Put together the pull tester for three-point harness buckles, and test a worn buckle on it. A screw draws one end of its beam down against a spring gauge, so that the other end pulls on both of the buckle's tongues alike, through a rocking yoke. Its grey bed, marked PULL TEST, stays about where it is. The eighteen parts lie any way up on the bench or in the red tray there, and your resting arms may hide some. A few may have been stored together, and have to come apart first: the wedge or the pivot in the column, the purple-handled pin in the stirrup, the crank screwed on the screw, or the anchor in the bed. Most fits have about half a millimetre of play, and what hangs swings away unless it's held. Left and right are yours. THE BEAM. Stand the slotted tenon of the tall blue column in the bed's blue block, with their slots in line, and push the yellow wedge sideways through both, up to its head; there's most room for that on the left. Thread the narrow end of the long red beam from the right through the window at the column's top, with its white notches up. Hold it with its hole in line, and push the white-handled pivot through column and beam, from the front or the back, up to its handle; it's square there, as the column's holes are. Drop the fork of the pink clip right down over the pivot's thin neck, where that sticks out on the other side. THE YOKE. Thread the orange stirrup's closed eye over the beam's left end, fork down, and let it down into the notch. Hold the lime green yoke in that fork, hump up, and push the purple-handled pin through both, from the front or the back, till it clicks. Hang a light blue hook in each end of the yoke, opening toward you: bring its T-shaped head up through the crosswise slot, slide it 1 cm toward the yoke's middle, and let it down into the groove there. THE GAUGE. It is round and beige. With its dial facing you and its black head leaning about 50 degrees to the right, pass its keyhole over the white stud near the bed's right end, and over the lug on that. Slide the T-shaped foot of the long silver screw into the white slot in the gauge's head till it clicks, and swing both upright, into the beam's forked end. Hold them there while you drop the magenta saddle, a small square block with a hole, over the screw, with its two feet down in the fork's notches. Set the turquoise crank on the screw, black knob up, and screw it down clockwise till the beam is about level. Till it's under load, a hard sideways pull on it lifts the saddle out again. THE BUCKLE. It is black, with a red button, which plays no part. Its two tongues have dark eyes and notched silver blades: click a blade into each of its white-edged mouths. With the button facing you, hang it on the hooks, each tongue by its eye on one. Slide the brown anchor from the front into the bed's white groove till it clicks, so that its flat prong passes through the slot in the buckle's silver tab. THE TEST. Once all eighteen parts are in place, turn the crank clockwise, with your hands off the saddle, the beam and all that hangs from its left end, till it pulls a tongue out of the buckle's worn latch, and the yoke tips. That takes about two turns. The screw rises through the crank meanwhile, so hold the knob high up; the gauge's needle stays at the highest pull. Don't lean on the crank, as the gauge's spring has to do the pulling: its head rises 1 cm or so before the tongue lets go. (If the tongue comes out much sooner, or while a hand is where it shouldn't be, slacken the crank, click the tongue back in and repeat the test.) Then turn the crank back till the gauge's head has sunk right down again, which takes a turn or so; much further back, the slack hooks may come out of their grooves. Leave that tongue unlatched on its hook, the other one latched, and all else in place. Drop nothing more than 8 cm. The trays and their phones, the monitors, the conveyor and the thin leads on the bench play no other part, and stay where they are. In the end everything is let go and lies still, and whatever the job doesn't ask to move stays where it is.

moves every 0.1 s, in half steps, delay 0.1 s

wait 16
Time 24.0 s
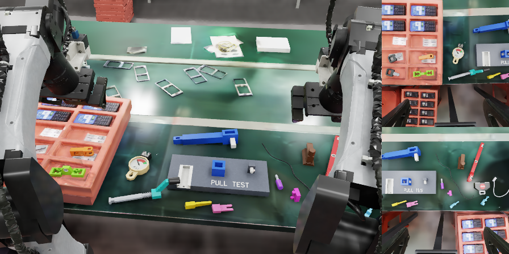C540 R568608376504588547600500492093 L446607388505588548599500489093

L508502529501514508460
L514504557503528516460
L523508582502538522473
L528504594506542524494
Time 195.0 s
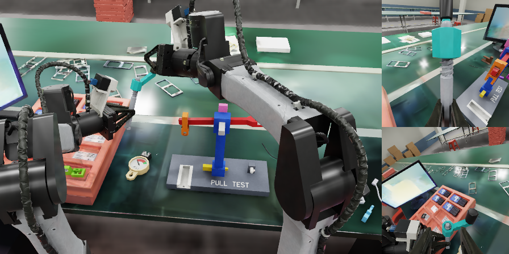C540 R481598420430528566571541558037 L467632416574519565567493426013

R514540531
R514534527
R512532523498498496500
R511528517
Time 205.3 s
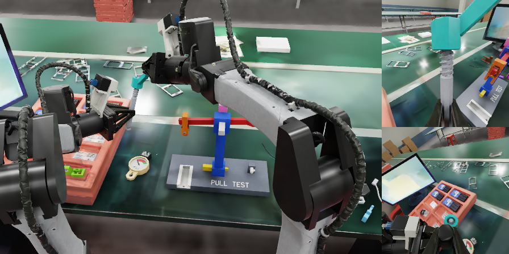C540 R479601417431532565572540557017 L467633415574519564566493425013

R520506533506498502490
R515508545
R512512557506502500490 L496500504
R504512564504504500490 L496500504
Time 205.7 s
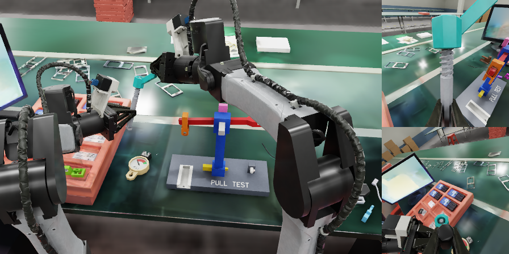C540 R483603421430532564571540557017 L468632415575519564566493425013

R496508566 L496500504
R482502561 L498498502
R472500556504502500490
R463496550
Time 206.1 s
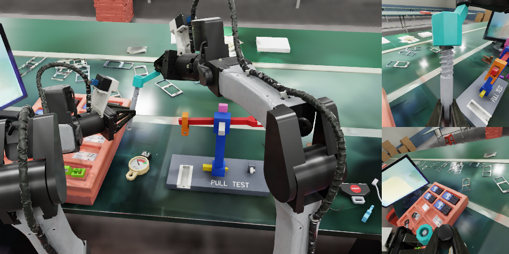C540 R482606429432533565573540556017 L467633415574519565567493426013

R461496545
R455492539502504502490
R448494531
R442500520
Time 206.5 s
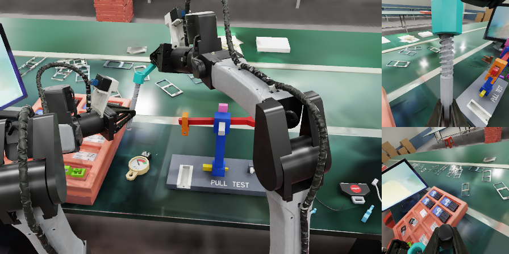C540 R479603435432530567573538557017 L467633415574520564567493426013

R439504512494502500490
R438502502492502501490
R440504494492500501490
R445504484492500501490
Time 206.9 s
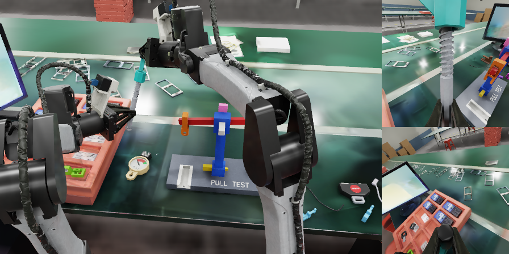C540 R471601436432530568573537557017 L467633415575519564566493425013

R449504477492500499490 L498498504
R458504471490500499490 L498498504
R466504466490502499490 L498498504
R479502460490502499490 L498496502
